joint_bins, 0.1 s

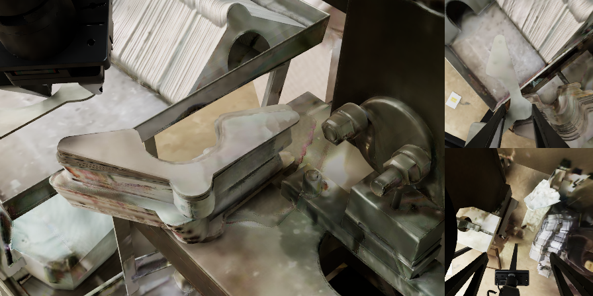R joints -12 78 99 -84 -6 -11, 279 -352 303, 48 1 -88, 1 -100 -1, 93. L joints -16 77 56 -51 -14 -45, 285 272 114, 37 15 -92, 50 -86 6, 40. Camera -26 -47 460, 62 34 -70, 49 -87 0

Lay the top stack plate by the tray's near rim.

128 128 128 128 128 128 255 133 133 130 127 126 118 81
